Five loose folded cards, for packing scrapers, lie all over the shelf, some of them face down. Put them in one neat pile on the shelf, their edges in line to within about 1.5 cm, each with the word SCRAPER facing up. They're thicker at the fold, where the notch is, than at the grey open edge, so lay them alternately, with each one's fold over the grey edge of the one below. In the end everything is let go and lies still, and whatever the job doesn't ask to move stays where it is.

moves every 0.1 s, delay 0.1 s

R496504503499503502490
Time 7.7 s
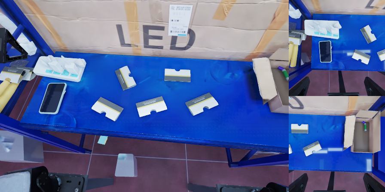C562 R589563300503589546600500492095 L414564315505589546600499490095

R493508507498505504490
R484519515496513509495
R477529522494519513500
R468540531492527516500
R465545537490534518500
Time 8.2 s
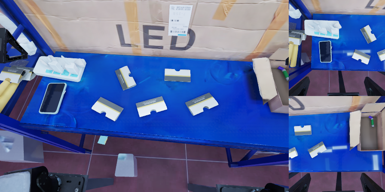C562 R583569305499591541598509482085 L414564315505589546600499490095

R460550544489542519500
R457554548488548519500
R454557550487553517500
R452559550486555515500
R453554551488556511500
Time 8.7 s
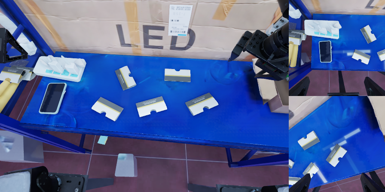C562 R564593321494597523576519438085 L414564315505589546600499490095

R454549552489556508500
R457545547490554504500
R460544542490551502500
R467542532490545499500
R473540523490540497500
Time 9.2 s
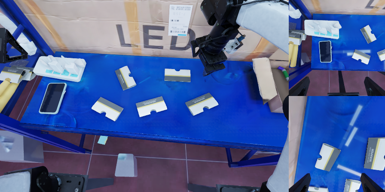C562 R544615344494599512524513404085 L414564315505589546600499490095

R484534512490531496500
R491529503491524495500
R500522494492516495500
R504517491494509496500
R505513490495505496500
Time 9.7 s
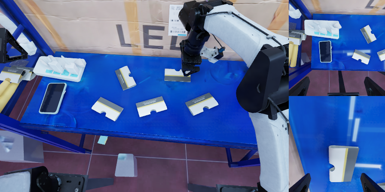C562 R536627352496600507492507401085 L414564315505589546600499490095

R505514491495502496500
R504510492496501496500
R504508493497501496500
R504508492496500496500
R504508491496500496500
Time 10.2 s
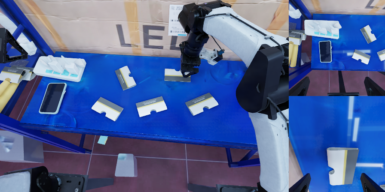C562 R536629351497600507489506401085 L414564315505589546600499490095

R504506492496500496500
R504507492496500496500
R504506491496500496500
R504506491496500496500
R504506491496500496500
R504506491496500496500
R504506491496500496500
R504506492496500497500
R503505492496499497500
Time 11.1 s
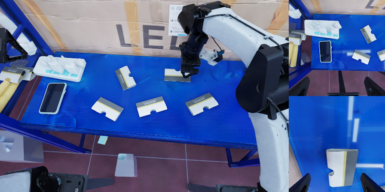C562 R537630351498600506489506401085 L414564315505589546600499490095

R503505494497500498500
R502505495497500499500
R501505496
R501504497
R501504497
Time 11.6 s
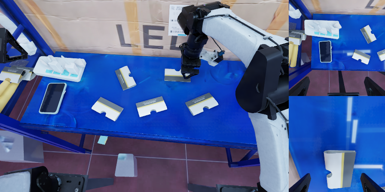C562 R537630350500600505489505401085 L414564315505589546600499490095

R501504497
R501503497
R501503497
R501503497
R501503498
R501503497
R501503498
R500502499
R500502499
R501506498
R501508498
R501513497
R501514498
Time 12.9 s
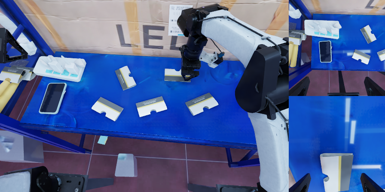C562 R538632348500600502489502401085 L414564315505589546600499490095

R500512501
R499508504504500501500
R498504507505500502500
R498504507505500502500
R498506507504500501500
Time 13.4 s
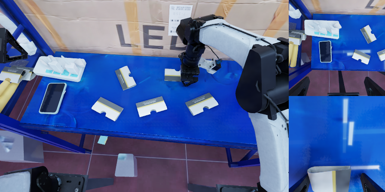C562 R538639346501600500489500401085 L414564315505589546600499490095

R498510507503500501500
R499509507503500501500
R499509506
R499509506
R499509506
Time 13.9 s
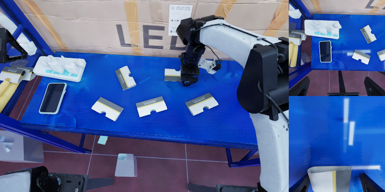C562 R538639346501600501489501401085 L414564315505589546600499490095

R499509505
R499509505
R499509506
R499509506
R499509506
R499509506502500501460 L502501500500500499500
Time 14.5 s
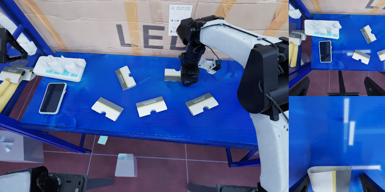C562 R538639346501600501489501401085 L414564315505589546600499490095

R499509506502500501460 L503501500499499497500
R499508506502500501478 L508503501498498494500
R499506506502500501483 L512505501497496490500
R499498506502500501483 L518507502496495485500
R499490506502500501483 L523509502494494481500
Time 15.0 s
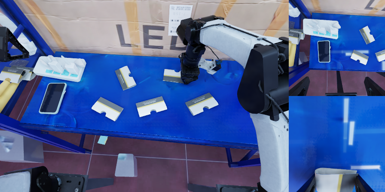C562 R538639346501600501489501401063 L415564315507589545600495493095

R498479506503499501490 L529512502492492477500
R498468506503499501490 L533514502489491474500
R496461502505495503490 L536515501486490472500
R493456498507492505490 L538514501484488470500
R489456493511486508490 L541515500481487469500
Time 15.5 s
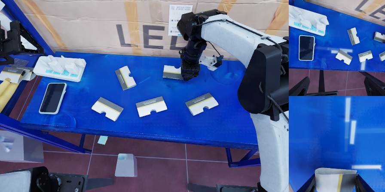C562 R538634347500600503490503401063 L424568317525589539595471505095

R483454493516480511490 L543515499479486467500
R475454495522474514490 L545515499475485467500
R469456500528469517490 L546514499473484467500
R464455501533464518490 L547513500470484468500
R460453503538461518490 L546513500468484469500
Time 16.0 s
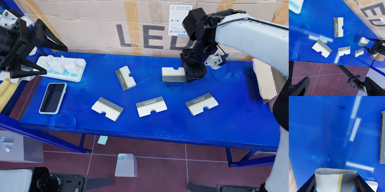C562 R534624339489598515513516402063 L438575318550584522577445532095

R456447504544457518490 L546511500466484470500
R453442505549454517490 L545511500464485472500
R451437504554453516490 L544510499463486474500
R450433504558452514490 L543509499462486475500
R449430502563452512490 L541508498461487477500
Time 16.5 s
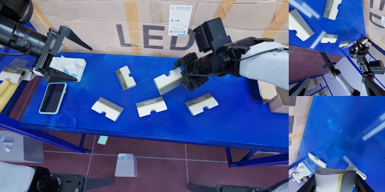C562 R523615331461583540550556434063 L454581320571570503551445566095

R449426500567453511490 L539506498460488479500
R450423498570456509490 L536505499461490482500
R451420495573458509490 L534504498462491483500
R453417492575461508490 L530501498465492485500
R456416488576464508490 L528498498468493487500
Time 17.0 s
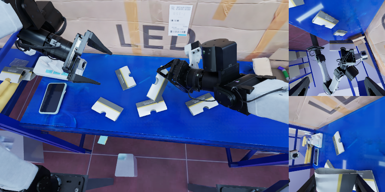C562 R508604327431549553562578509063 L467588321584553486534471590095

R460416486574469508490 L526497498472494489500
R463422483572473508490 L524497498474495490500
R468433482567477507490 L523496497480496492500
R473441479562481506490 L522496496483496493500
R479446480555484506490 L520496495487497495500
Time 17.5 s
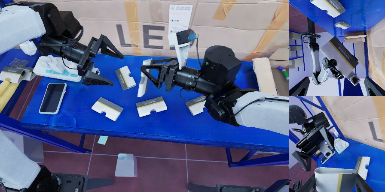C562 R494587323412509547545548575063 L476590321588542478527492596095

R483448480550487507490 L518498493489498496500
R488455483540490506490 L513496494491498496500
R490459486533492506490 L510494493493498496500
R494463489525494506490 L506492494494498496500
R496468492519495506490 L505489493495499496500
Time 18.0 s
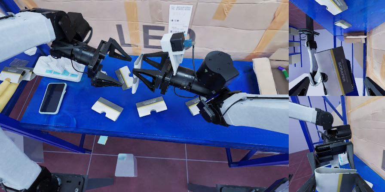C562 R489580319407491536535515593063 L481592321589539477525498597095

R498473493515496505490 L504487493496500496500
R498476494513497504490 L503487491496500496500
R498477494511497504490 L503487491495500496500
R498477494511497504490 L502487491495500496500
R498477494510497504490 L502487491495500496500
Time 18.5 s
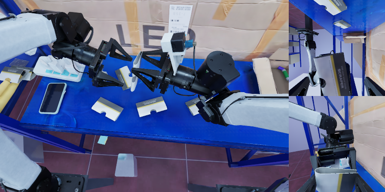C562 R489578319407488534533510594063 L481592321589539478525498597095

R498478495510497504490 L502488491495500497500
R498478495510497504490 L502488491496500497500
R498478495510497504490 L502487491496500497500
R498478495510497504490 L502488491496500497500
R498478495510497504490 L502488491496500497500
R499480495509497503490 L502488491496500497500
R499486496506498502490 L502488490495500497500
R500492497503499501490 L502488490495500497500
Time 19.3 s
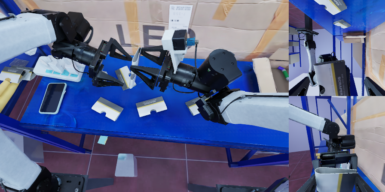C562 R488574318406484532531504595063 L482592321590539478525498597095

R500495498 L502490491496500497500
R500495499 L501492492495500497500
R500495499 L501493492495500498500
R501495499 L501493493496501498500
R501496499 L501494493495500498500
R500496499 L501494493496500498500
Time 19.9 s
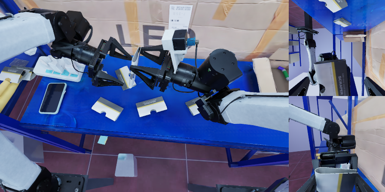C562 R488574318406484531531503595063 L482591321590538478524498597095

R501495499 L501494493496500498500
R501496499 L501494493496501498500
R500496499 L501494493496501498500
R501496499 L501493494496501498500
R501496499 L501493494497500498500
R501496499 L502493495497500497500
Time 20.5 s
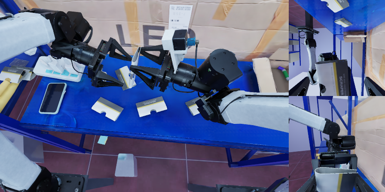C562 R488574318406483531531503595063 L482591320590538478524500597095

R501496499 L502493495498500497500
R501496499 L502494495497500497500
R501496499 L504495491497500498495
R501496499 L506497488497501498495
R500496499 L512498486497501498495
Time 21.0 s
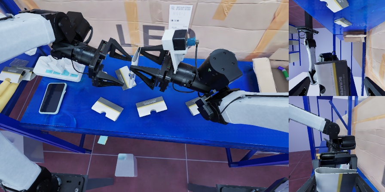C562 R488574318406483531531503595063 L482591320590538478524499597091

R500496499 L516498487497500498495
R500496499 L516497490497500498495
R500496499 L514496494498499498495
R501496499 L508495498499499498495
R501497499 L504496498498499498495
